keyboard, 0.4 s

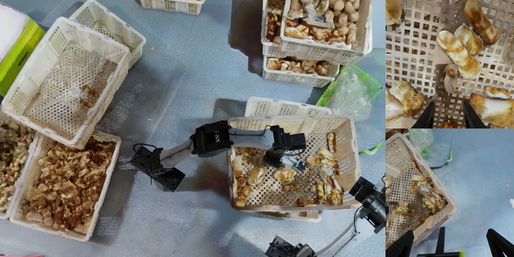R 575 1529 239, 27 89 37, 81 -1 -58, 94. L 323 1811 410, 16 98 -11, -53 -1 -85, 37. Camera 2209, 0 96 29, 100 0 0

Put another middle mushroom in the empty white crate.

L> f8 s1 x1
